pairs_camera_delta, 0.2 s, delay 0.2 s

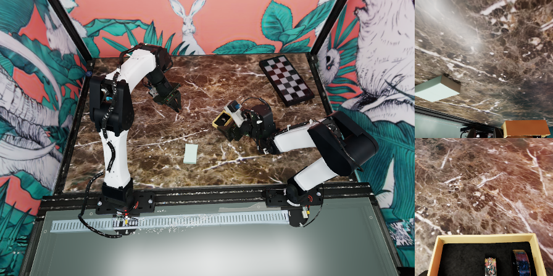R 72 -65 892, -69 -28 66, 63 -68 37, 75. L -116 -115 882, 40 64 66, 57 -74 36, 16. Camera 844, 1 -47 -88

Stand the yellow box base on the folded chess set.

R: position x=+63 y=-50 z=-11 rotation rx=-0.6 ry=+5.9 rz=+10.9 grip=-3 | L: position x=+0 y=+0 z=+0 grip=+1
